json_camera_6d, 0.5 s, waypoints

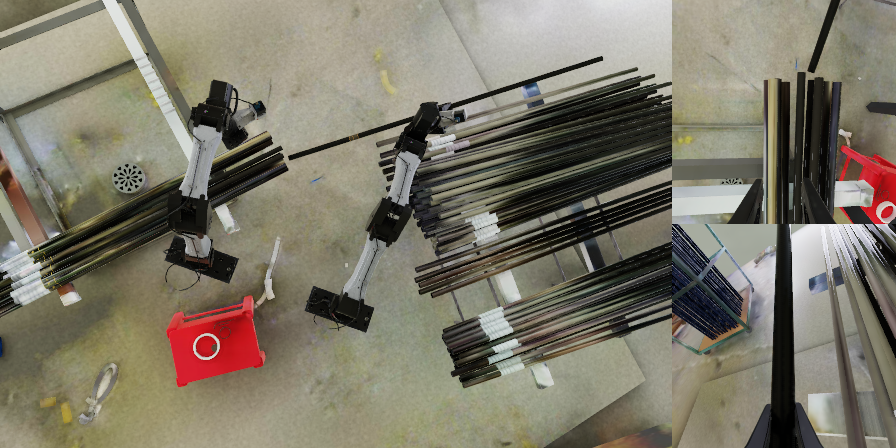R 358 -371 1644, 68 -53 50, 34 84 44, 16. L -275 -260 1490, 21 1 98, 51 85 -12, 29. Camera 1647, 14 -11 -98
{"right": {"position": [0.358, -0.371, 1.644], "rotation": [0.651, 0.129, -0.748, 0.335, 0.835, 0.436], "gripper": 0.016}, "left": {"position": [-0.275, -0.260, 1.490], "rotation": [0.837, -0.521, -0.169, 0.507, 0.853, -0.119], "gripper": 0.029}}

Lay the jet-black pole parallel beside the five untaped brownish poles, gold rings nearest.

{"right": {"position": [0.394, -0.338, 1.551], "rotation": [0.578, 0.128, -0.806, 0.326, 0.869, 0.372], "gripper": 0.002}, "left": {"position": [-0.269, -0.259, 1.487], "rotation": [0.843, -0.500, -0.197, 0.482, 0.866, -0.136], "gripper": 0.030}}
